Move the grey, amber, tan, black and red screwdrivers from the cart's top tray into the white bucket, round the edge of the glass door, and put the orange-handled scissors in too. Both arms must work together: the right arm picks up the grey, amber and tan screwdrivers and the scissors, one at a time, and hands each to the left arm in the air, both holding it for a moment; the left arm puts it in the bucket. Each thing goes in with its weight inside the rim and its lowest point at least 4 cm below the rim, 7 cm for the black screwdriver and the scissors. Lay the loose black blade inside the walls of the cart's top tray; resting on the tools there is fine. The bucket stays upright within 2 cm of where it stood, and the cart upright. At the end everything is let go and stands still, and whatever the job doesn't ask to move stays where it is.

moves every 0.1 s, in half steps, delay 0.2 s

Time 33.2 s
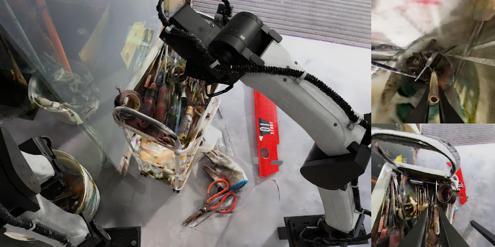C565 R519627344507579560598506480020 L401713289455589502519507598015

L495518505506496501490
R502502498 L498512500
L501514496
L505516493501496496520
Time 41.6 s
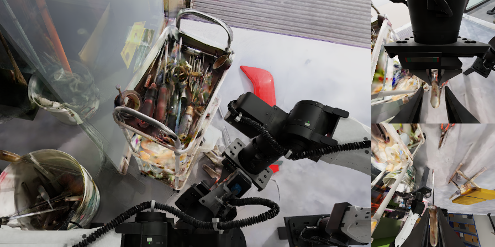C565 R527648279457586472571512430015 L525640277550559564572513432039

hold
hold
hold
L500498502500500500467
L500496500500500500467
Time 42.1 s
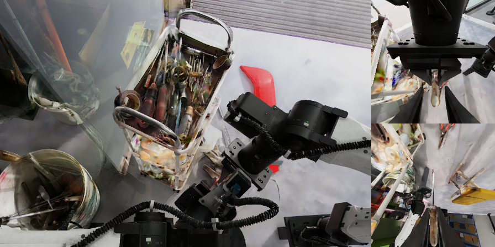C565 R527648279457586472571512430015 L525640277550559564572512432039

L500498500500500500484
L500498500500500500493
L500498502500500500493
L500498500500500500493
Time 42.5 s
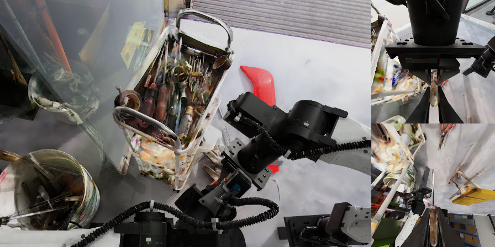C565 R526648279457586473570513430015 L525640277550559563572512432014

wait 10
R502500500500500500525
R502500500500500500525
R502500500500500500519
L498504500
L498506500
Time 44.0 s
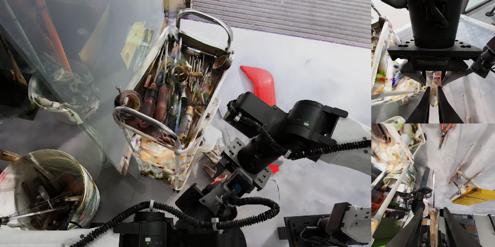C565 R526648279457586473570513430039 L525639277551558563572512432014

L498506500
L498506500
L498506500
R505492503 L498506500
R509484506 L498506500
R525468511502492500500 L489502498496500499490
R538456517506486501500 L479500496491500498490
R541490510512466499500 L451494490483500495490
R542536493518448496500 L427494485473500496490
R541574479523434493500 L395502477458498494490
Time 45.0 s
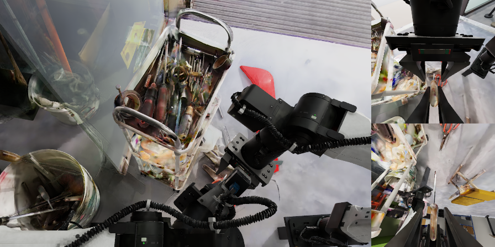C565 R529644282457586474574517435040 L523637277552557563573509432014

R540602475525428493500 L371510472450496494490
R534612479529422494500 L355524473446488497490
R523610485533420499500 L350532476445482499490
R517610494533418503500 L350546485447468503490
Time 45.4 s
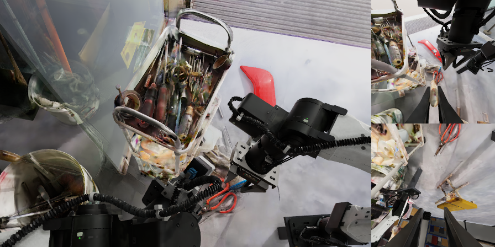C565 R535656277470590469591518463040 L505632276556561556576491435014

R514608499533418503500 L353550490450458504490
R513608501533418503488 L369550489456450505490
R513606501533418503488 L383550488460446506490
R513606503531418504493 L405548483466450505490
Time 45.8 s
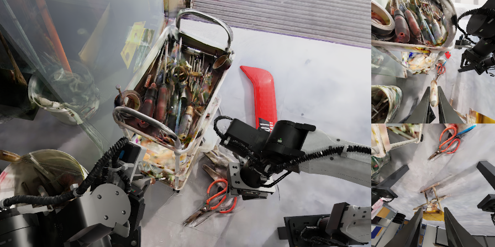C565 R538672275482594471598520503035 L478636280539571559592478466014

R512604508531418504500 L414546487470450504490
R510604510531418502500 L420546490472450504490
R508602511529418502500 L425550493472452504490
R508600511529418502500 L425556503471456500490
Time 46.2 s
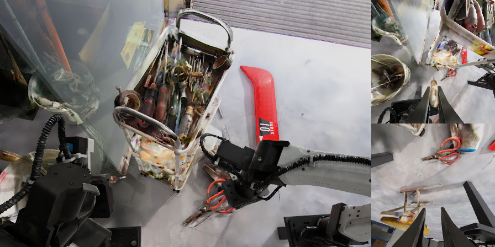C565 R541688273492597477589517542028 L458641281510579561597480510014

R509598512529418502500 L421560514469456498490
R507598513529416502500 L412562531468464492490
R505596515529416502500 L408558548475472489490
R504596518529416500500 L396552561485478487490
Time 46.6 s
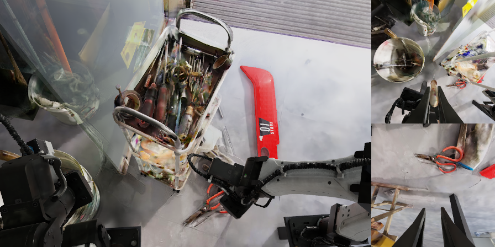C565 R544703272501599486566510575028 L441648281486587547586488549014

R504594518529418500500 L389548564493482487490
R500594520529418500500 L382546561499486488490
R499592523529418500500 L377544558504486489490
R492590532529418500500 L378550552509488492490
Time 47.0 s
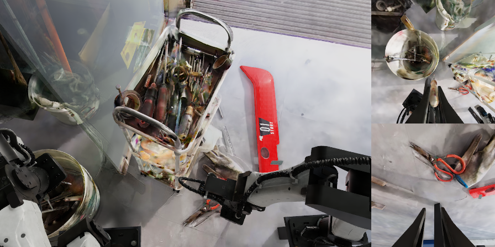C565 R545718273506600497531501595028 L422657286484594530573491568014

R488586539529418500500 L378550550513490495490
R480584551529418500500 L402570547516496499490
R472582559529418502500 L423592543516498499490
R464570563527426502500 L459612537516504499490
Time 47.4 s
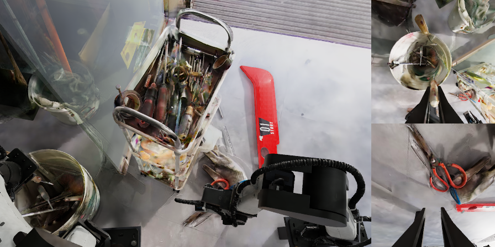C565 R546732276507599509492491599028 L403669288486596524564490576014

R461560565526434505500 L487634525513506495490
R469540556521452504500 L501636522514506497490
R479528547517466503500 L499630525516506499490
R490514531513478501500 L494606528516504501490
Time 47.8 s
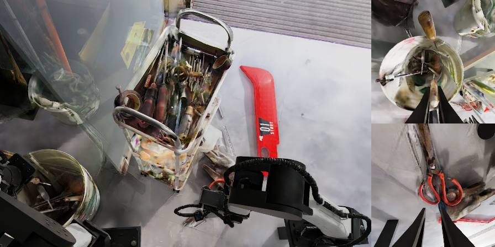C565 R542743282502598520460483590028 L399688289486596524563490577014

R497508523508488500500 L492588528517504503490
R502506518508494498500 L493570526517504503490
R507506515506498499500 L501566522515504501490
R509506512 L508558517512504498490
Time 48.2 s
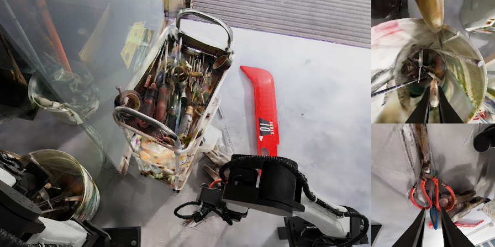C565 R540744284499597522452480585028 L398704291485595526564489576014

R511506512 L513550514511504496490
R510506510 L515532511511504494490
R509504506 L518522508509504492490
R505502503 L522516508508506490490
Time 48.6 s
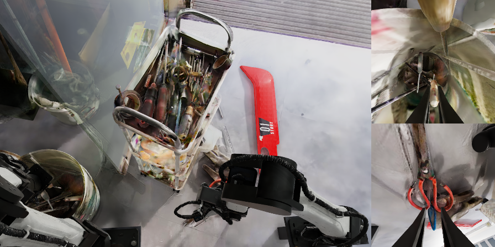C565 R541745286498597524452478585028 L396710292482594528564490576014

R502500500 L527516504506506489490
L529518502505506487521
L531518502505504487521
L529516500503504487517
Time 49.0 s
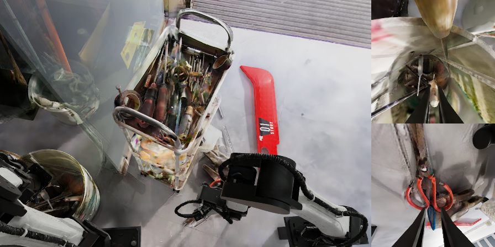C565 R541745286499597525452478585028 L395710293481594529564489576017

L522512499502502491500
L512506499503502495500
L506504499
hold
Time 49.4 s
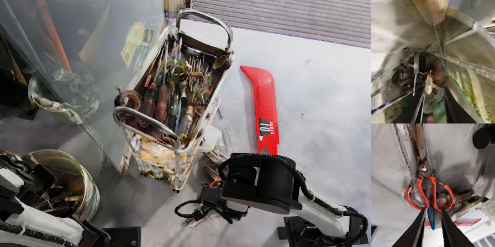C565 R541745286499597525452478585028 L398712293486594531565485575034

hold
hold
hold
hold
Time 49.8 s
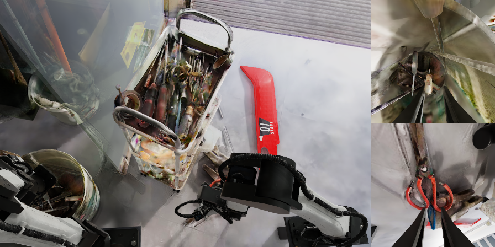C565 R541745286499597525452478585028 L399712293487594532565484574034

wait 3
R498506500
R496512503502500498500
R493526506504498497500
R484536512505496497500
R475538516506496499500
R473538518506496501500
R475532517507496503500
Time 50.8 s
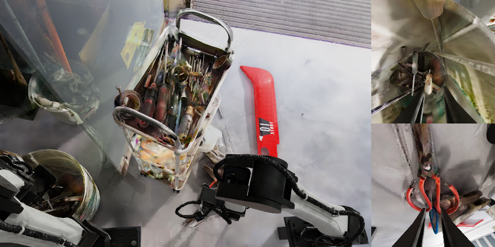C565 R542751286503597525451479585028 L399712293487594532565484574034

R481530516505496503500
R485528517504496501500
R483528518
R485526517
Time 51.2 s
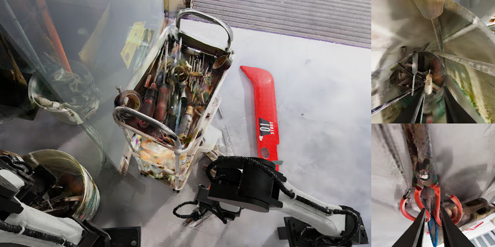C565 R541756287502596526450478584028 L399712293487594532565484574034

R493522514
R494512511
R494508509
R493504508
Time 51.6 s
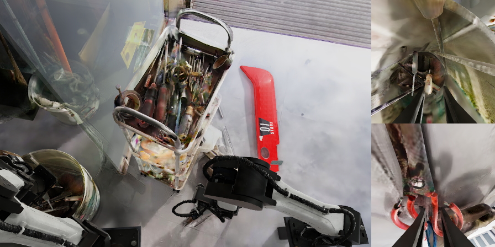C565 R540759289501596527450477583028 L399712293487594532565484574034

R493504506
R493502506 L500490500498500500526
R493502506 L500480500498500500526
R495502505 L500452500498500500514
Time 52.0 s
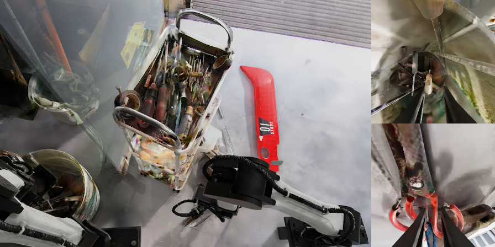C565 R540760289501596527449477583028 L399712293487594532565484574046

R497500505 L500426500
R500500502500500500472 L495398503
R500500502500500500472 L493390504
R500500500500500500490 L504392499
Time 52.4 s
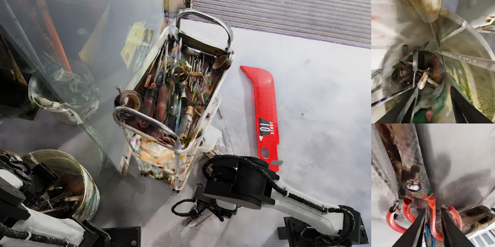C565 R539760290501596527449477583010 L398705293486593533565484574059

R500500500500500500491 L515396493494500493500
R500500500500500500491 L530400488494500491500
R500500500500500500491 L540400487494500493500
R502490498 L558404486492500493500
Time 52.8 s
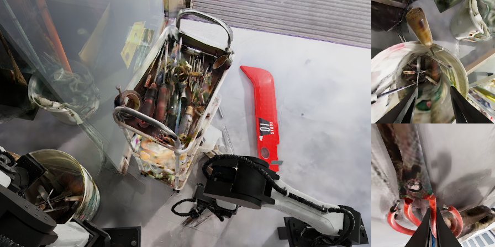C565 R539760290501596528449477583009 L397689294484593534566484574059

R502482498 L569408486492500493500
R505456493 L581418489492500493500
R502432491 L589426485492498493500
R505404485498506502491 L594436480494498493500
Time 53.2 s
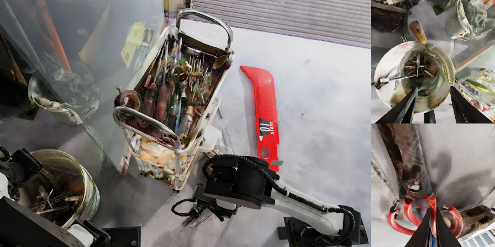C565 R539760290501596527449477583009 L404676293485593533567485572059

R498388480497512507491 L595440476495496495500
R506382468490528512491 L594442472497496496500
R520386451481542514491 L594446470497496496500
R537398435471556516491 L593448466499496496500
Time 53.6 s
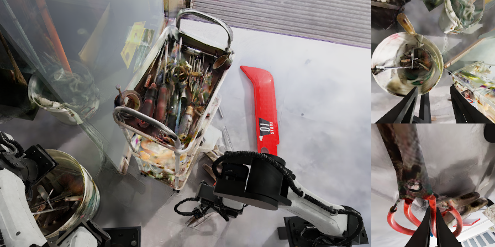C565 R541745289501596528453476585009 L418668293488593534570484569059

R546410425464566516491 L590448463499496494500
R546416427461572516491 L588444463501496496500
R541418432461576518491 L586442462503498495500
R534418440459580519491 L584442460507500494500
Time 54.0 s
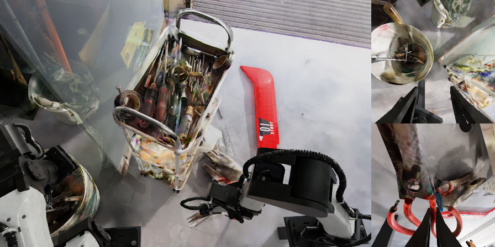C565 R548731282500599517478483596009 L432661290491593536574482565059

R534420446459582519491 L578442455507498492500
R527422453459580517491 L575442456508500490500
R523424454457578517491 L573442456508502488500
R516428458457578517491 L565444460508502488500
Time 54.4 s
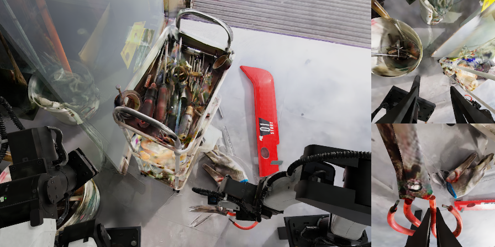C565 R553719277492600505516497599009 L447653287497591541579477557059

R514430458455578518491 L560444463510502488500
R508430460455576518491 L553444469510502488500
R500430463453576518491 L550444473511502485500
R493428467453576518491 L549442480511502485500
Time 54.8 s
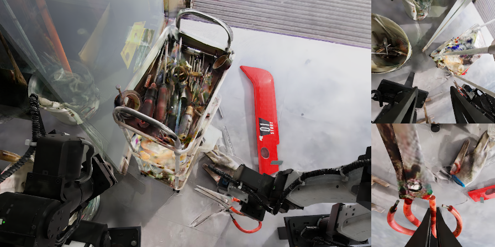C565 R554708275482598495550514586009 L460646283509589544584469545059

R488426472451574518491 L550442485511502485500
R481422475451574518491 L555444489511504485500
R474416481451574520491 L558446494511502485500
R461408490452574524491 L562446495511502485500
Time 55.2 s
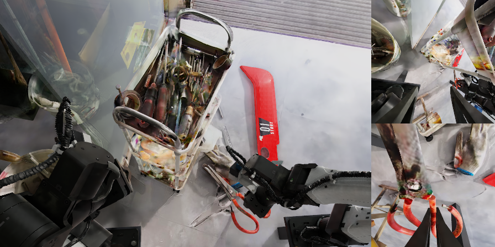C565 R553699274470595488575531559009 L472638280522586546587461532059

R455400499452574526491 L567444496515500485500
R454396504452572526491 L571444497517500484500
R454392504450570527491 L576444500519498482500
R456390505450570527491 L578444502520494479500
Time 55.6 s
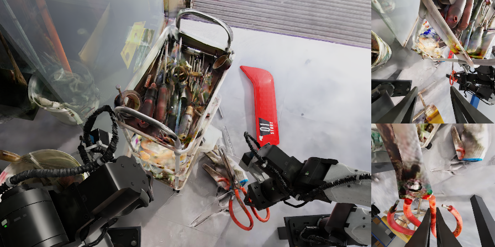C565 R550688276458589485587545522009 L484633277529585544589459520059

R460386506449570529491 L582444501522494477500
R463384510449568529491 L587446498521494475500
R464380512449568529491 L587446498521494475500
R466378513449566531491 L589448496521494475500
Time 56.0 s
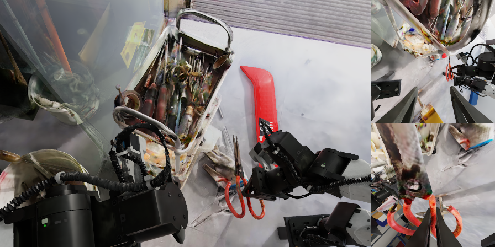C565 R546676280445582487583552481009 L498630274535581547588455512059

R468376515447566531491 L591450493519494476500
R473376516448564533491 L592454491519494476500
R475374517450562533491 L592454489519494474500
R478384513454554532491 L591462487519494474500
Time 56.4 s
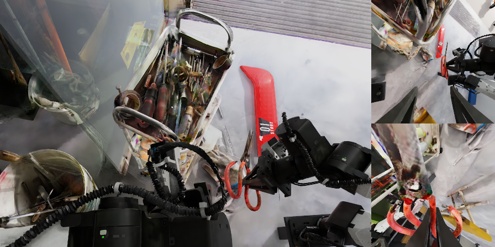C565 R543663284434575492565551444009 L513629272538577551588452507059

R482390510459546529491 L591468487519494474500
R484410503469532527491 L580476502517492476500
R487424497476522523491 L570482514514492477500
R488438492486510521491 L554486525510492480500
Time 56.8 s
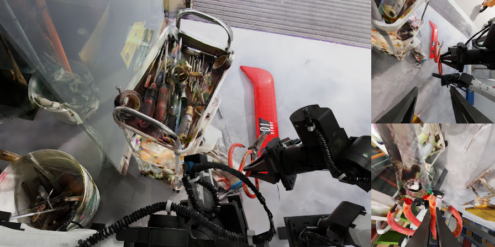C565 R542652289427569499542543420009 L527630269542572555586449502059

R487446488492504520491 L541494532508494482500
R486448491498500519491 L531504539510494488500
R486448491500498518491 L526514537509496492500
R486448491502496520491 L525514530507500494500
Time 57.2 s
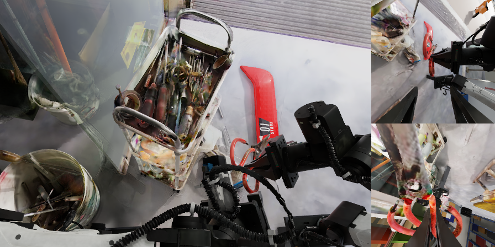C565 R542651289427568499537538415009 L534631272546568558582442503059

R486448491502496520491 L521510524505500495500
R488456490504496518491 L515502513
R491470494502496512491 L511498506
R493486497501498506491 L506498501
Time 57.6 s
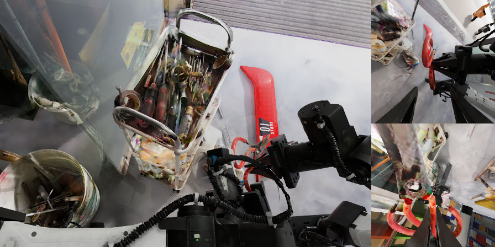C565 R541646288423564499535540415009 L537634276546566560581441503059

R494494501
R496498503
R497500505
R497500505
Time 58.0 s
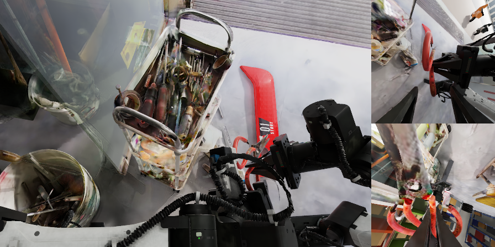C565 R541645287422562498534540415009 L538634276547565559580441502059

R497500505
R499500504 L498496500
L498496500
L498496500
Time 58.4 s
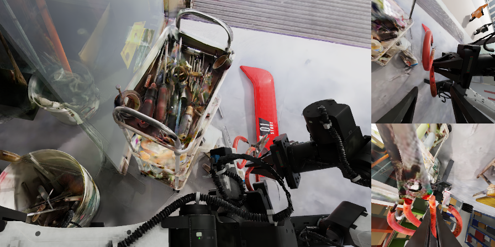C565 R540644288421562498534541415009 L538634276547565559581441502059

L498496500
L498496500
L498496500500500500460
L498496500500500500460
L498496500500500500460
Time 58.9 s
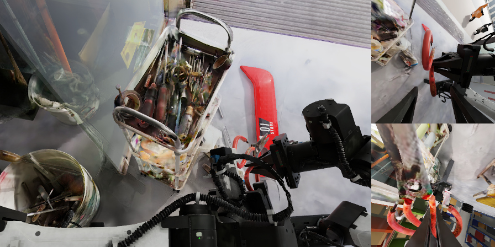C565 R540644288421562498534541415009 L538634276547565559581441502041

L498496500500500500480
L502494500502500498490
L502494498502502498490
L502494498502502498491
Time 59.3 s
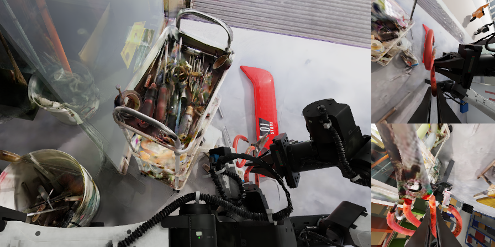C565 R540644288421562499534542416009 L537635276546566560581441502010

L502494500
L502494500
L502494498
L502496498
L502496500
R500502498 L500496502
R500502498
R502502498
R502504498
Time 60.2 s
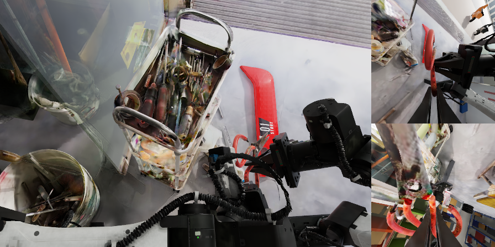C565 R540644288421561499534542416009 L537634277547565560580440502010

R502504498
R502504498
R502504498
R502504498
R502504498
R502504498498500500514
R501504496498500498511
R501504496498498498509
R502506500 L500500500497494496491
R502506502 L498500500495494497492
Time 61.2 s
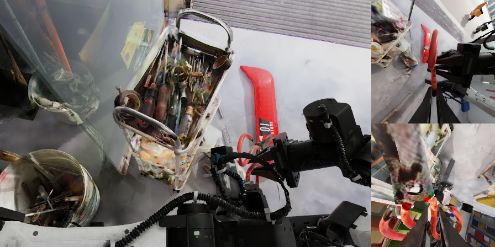C565 R540644288421561498534542416020 L538634277547565560581442498009

R502504500 L498500500495494497492
R502504500 L498500500495494497492
R502504500 L498500498497494496492
R510496500
